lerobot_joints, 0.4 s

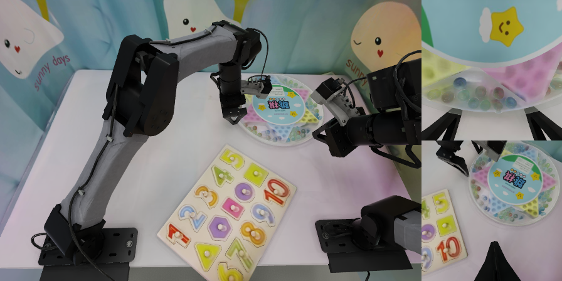R joints 16 48 37 -47 -8 -14, 207 -218 120, 46 29 -84, 54 -84 0, 0. L joints -41 144 129 -68 7 43, 373 -40 16, 0 -14 -99, -100 -8 1, 92. Camera -59 55 546, 52 -4 -86, -4 -100 2
{"right_j1.pos": 16.4, "right_j2.pos": 47.7, "right_j3.pos": 37.5, "right_j4.pos": -46.9, "right_j5.pos": -8.0, "right_j6.pos": -13.5, "right_grip.pos": 0, "left_j1.pos": -41.0, "left_j2.pos": 143.9, "left_j3.pos": 128.7, "left_j4.pos": -68.5, "left_j5.pos": 6.6, "left_j6.pos": 43.4, "left_grip.pos": 100}

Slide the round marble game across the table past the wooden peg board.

{"right_j1.pos": 28.8, "right_j2.pos": 44.8, "right_j3.pos": 38.0, "right_j4.pos": -48.9, "right_j5.pos": -14.1, "right_j6.pos": -20.9, "right_grip.pos": 0, "left_j1.pos": -46.1, "left_j2.pos": 144.8, "left_j3.pos": 126.1, "left_j4.pos": -49.0, "left_j5.pos": 16.4, "left_j6.pos": 32.6, "left_grip.pos": 100}
